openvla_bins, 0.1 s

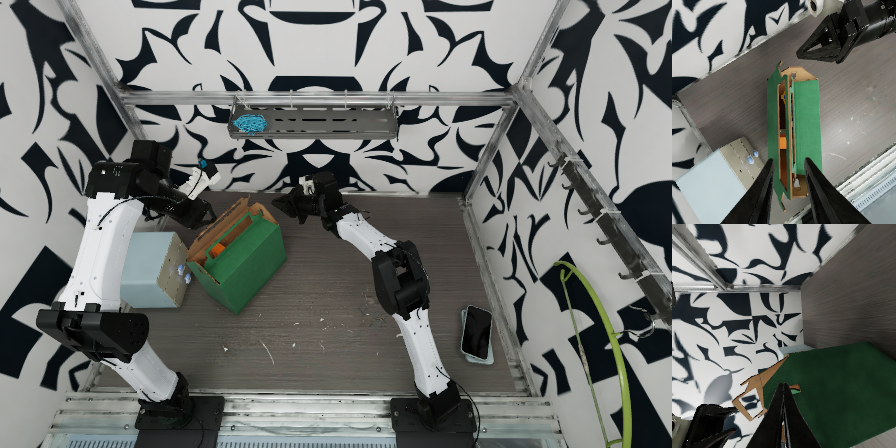R -176 -63 928, -92 -10 37, 21 67 71, 0. L -312 -20 764, 28 23 93, 83 43 -35, 35. Camera 914, 1 -62 -78

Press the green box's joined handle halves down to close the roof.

128 128 128 128 128 128 0 129 128 128 128 128 128 102
